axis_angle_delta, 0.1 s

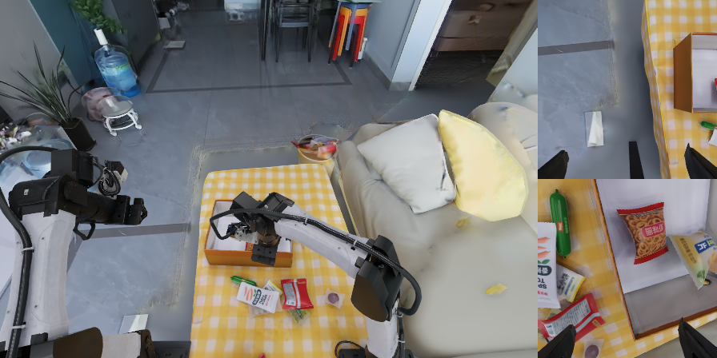R 271 -17 160, 23 -1 -97, 95 -21 23, 81. L 278 348 317, 48 -2 -87, -2 -100 1, 92. Camera -104 -21 859, 68 0 -73, 0 -100 0

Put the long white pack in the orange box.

right position: -8.3 1.7 -3.0; rotation: 0.69 0.12 -0.72 13.6; gripper: 8.0
left position: 0.0 0.0 0.0
